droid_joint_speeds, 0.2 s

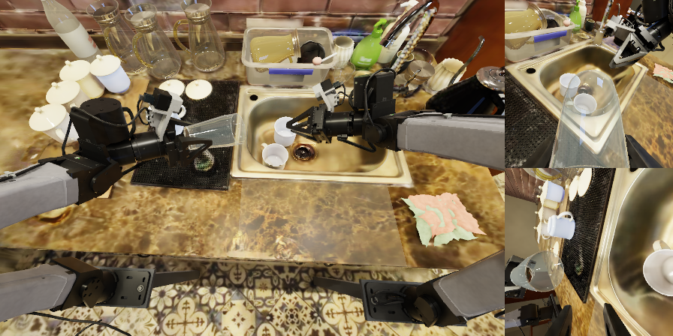R joints 18 107 62 4 -48 37, 391 -86 286, 25 86 -44, 20 -49 -85, 31. L joints -18 81 35 22 39 0, 328 140 327, 48 -81 -34, -78 -57 25, 63. Camera 56 0 734, 43 3 -90, 4 -100 -2

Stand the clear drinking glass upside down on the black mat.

[0.08, 0.25, 0.38, -0.64, 0.58, -0.44, 0.65, 0.03, -0.27, 0.19, -1.09, -0.43, 0.52, 0.76]
